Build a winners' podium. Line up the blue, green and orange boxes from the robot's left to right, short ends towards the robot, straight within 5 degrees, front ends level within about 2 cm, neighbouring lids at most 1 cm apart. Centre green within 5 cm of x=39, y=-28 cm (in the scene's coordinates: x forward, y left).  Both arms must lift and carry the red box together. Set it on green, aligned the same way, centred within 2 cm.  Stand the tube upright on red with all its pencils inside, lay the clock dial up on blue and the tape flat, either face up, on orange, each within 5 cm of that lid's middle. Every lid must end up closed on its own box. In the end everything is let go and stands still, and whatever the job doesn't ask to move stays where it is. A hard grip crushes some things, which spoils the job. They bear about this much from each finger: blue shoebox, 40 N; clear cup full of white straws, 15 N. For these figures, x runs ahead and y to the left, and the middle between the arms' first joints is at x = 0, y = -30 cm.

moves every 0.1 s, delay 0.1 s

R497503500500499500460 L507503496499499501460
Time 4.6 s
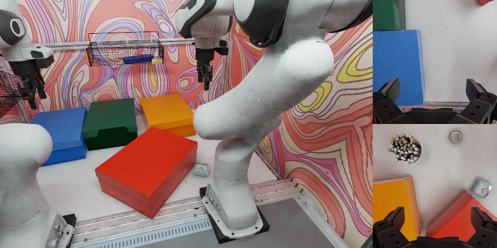C531 R519580461499600503523503403085e546499344 L368582422500600501526501403085e399498307

R494505500499498500460 L513505491498499501460
R489510499499497500460 L525510483496497502460
R484514499498495500460 L535514475494496502460
R480518499498494500460 L540516471493495502460
R478521498497494500460 L543517468493495502460
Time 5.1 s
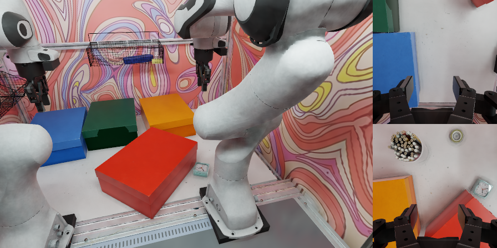C531 R517581461500600503525503403048e546498345 L373584419497600496527497404047e400499305

R478522498497494500460 L543517467494494503460
R479522498497494500466 L542517467494494503468
R479523498497494500475 L541518467494494503477
R479524498497493500485 L541519467493493503487
R479525497497493501494 L540520467493493503500
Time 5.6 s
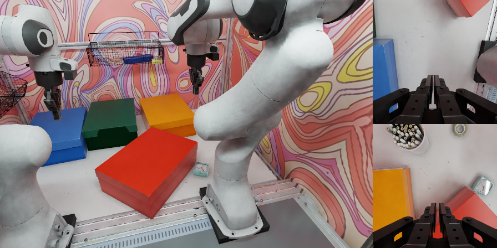C531 R510587461501600500531500405003e546496350 L388589409494599487532490406002e401502300

R479526496496492500500 L539521467492493503500
R479528496496492500500 L538523467492493503500
R479528495496492500500 L537523468492493503500
R479530495496492500499 L536525468492493503499
R479531495496492500499 L535526468492492503499
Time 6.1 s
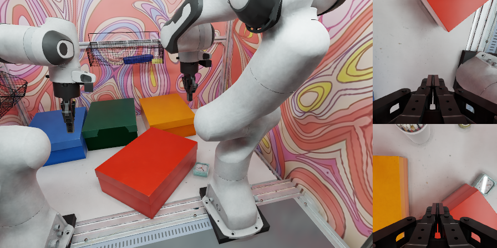C531 R504594460502600497539496408001e544494356 L403596399491597477539483410001e401503298

R480532495496492500499 L535527468491492503499
R480533494496492500499 L535528468491493503499
R480534494497492500499 L535529468491493502499
R480534494497493501499 L534529468491494502499
R480534494497493501499 L533530468492494502499
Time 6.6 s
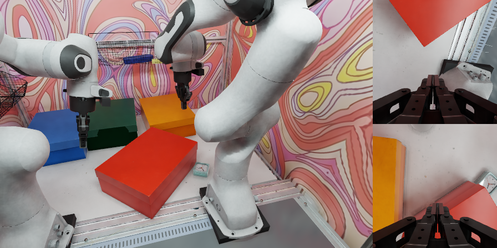C531 R497604459504600494546493412001e541492364 L415605389489594468546477414001e400503299

R481535494496493501499 L533531468493494502499
R481535494496494501499 L533531470494494502499
R482534494496494500499 L531531472495494502499
R484531494497495500499 L527528476495495502499
R485527495497495501499 L523525479496496502499
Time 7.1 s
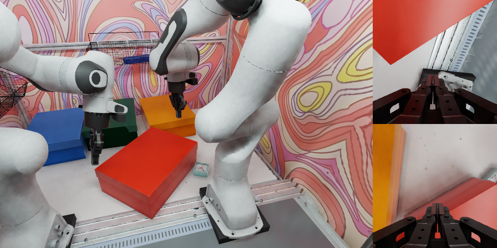C531 R492614457505600492552490415001e538490373 L427614378489591460551471419001e400500303

R487523496498496501499 L519522483497496501499e506493517
R489519496498497501499 L517519486497496501499e506494514
R491515497498497501499 L513516489498496501499
R492513497498497501499 L510513491498497501499
R492512497498498501499 L509511493498497500499
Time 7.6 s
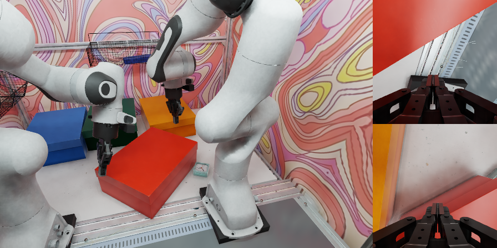C531 R489620457505599490555489417001e535490379 L433619373488589457554469421001e401498307

R492511498498498501499 L509511494499497500499
R491511498498498501499 L510511494499497500499
R491511498498498501499 L510511493499497500499
R491510498 L509510493499497500499
R492508499 L507508495499497500499
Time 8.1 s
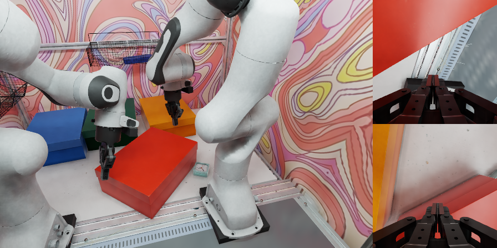C531 R488623456506599489556488418001e534490381 L435622371488589456555469422001e401498309

R493506499 L506507496
R494505499 L505506497
R494504499 L505505498
R494504499 L505505498
R495504500 L504505498
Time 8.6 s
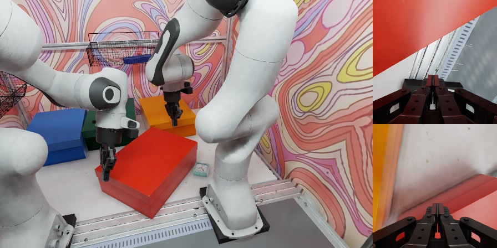C531 R487623456505599489556488418001e533490382 L436622371488589455555468423001e401497310

R496503500 L504504498
R498502500 L502503498
L501502498
hold
hold
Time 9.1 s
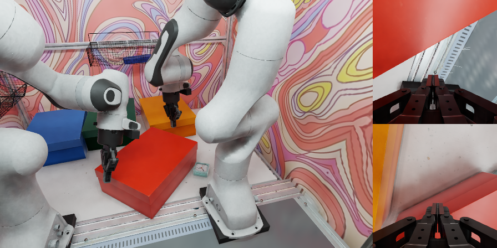C531 R486625456505599488557487419001e532490384 L437624370489588455557468424001e402497311

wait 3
R501503500 L499504501
R501507500 L498508501
R501516500 L498517501
R501525499 L497525500
R502529497 L498528500
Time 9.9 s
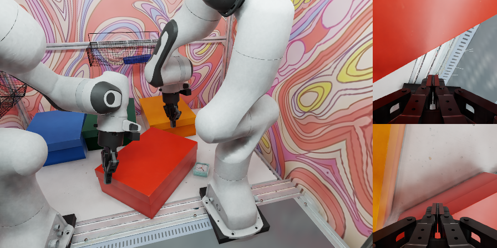C531 R485626456504599489557488419001e531491385 L437626370489589456556469423001e402496313

R502531495 L499529501
R500523492 L501520505
R498515490 L504512508
R496507488 L505504511499499499499
R495502486500500500499 L506499515
